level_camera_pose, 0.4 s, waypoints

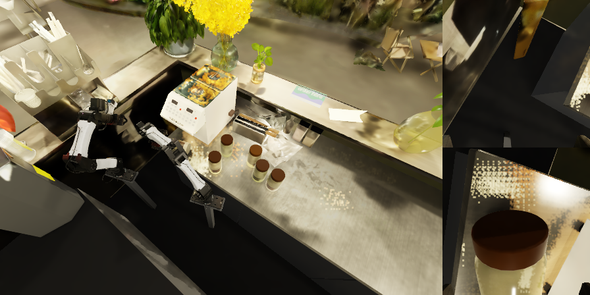R -392 1112 776, 21 89 41, 26 -45 85, 93. L -643 944 819, 13 80 58, 99 -5 -14, 93. Camera 1226, 0 84 54, 100 0 0
R402778444521589541526455585093 L339736455513580558599495486093

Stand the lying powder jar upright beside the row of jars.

R406796451530589533529459586095 L339736455513580558599495486095
